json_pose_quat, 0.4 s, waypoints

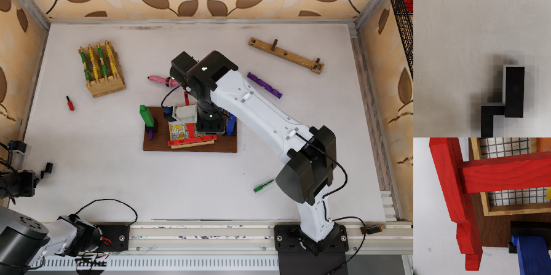R 277 -29 156, -6 -2 -100, 100 -2 -6, 21. L 163 487 41, 34 -1 -94, -3 -100 0, 21. Camera 7 -18 856, 33 0 -94, 0 -100 0
{"right": {"position": [0.277, -0.029, 0.156], "rotation": [0.014, -0.714, -0.700, 0.031], "gripper": 0.021}, "left": {"position": [0.163, 0.487, 0.041], "rotation": [0.002, 0.985, -0.017, 0.174], "gripper": 0.021}}

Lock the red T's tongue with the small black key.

{"right": {"rotation": [0.014, -0.713, -0.700, 0.030]}, "left": {"position": [0.170, 0.485, 0.023], "rotation": [0.008, 0.984, -0.024, 0.174]}}
